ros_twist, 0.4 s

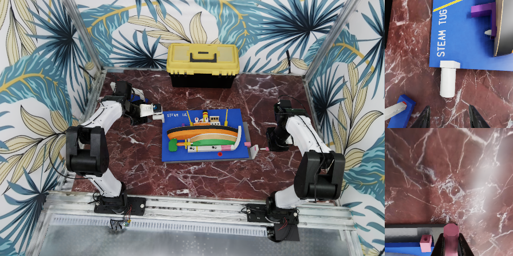R 252 -306 89, 0 -1 -100, -100 -9 0, 14. L 370 228 105, 34 -44 -83, -94 -14 -31, 43. Camera -179 10 979, 50 2 -87, 5 -100 1

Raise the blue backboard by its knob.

right_twist: {linear: {x: 0.000, y: 0.001, z: -0.002}, angular: {x: 0.00, y: 0.00, z: 0.00}}
right_gripper: {position: 0.000}
left_twist: {linear: {x: 0.000, y: 0.001, z: 0.000}, angular: {x: 0.00, y: 0.00, z: -0.01}}
left_gripper: {position: 0.044}
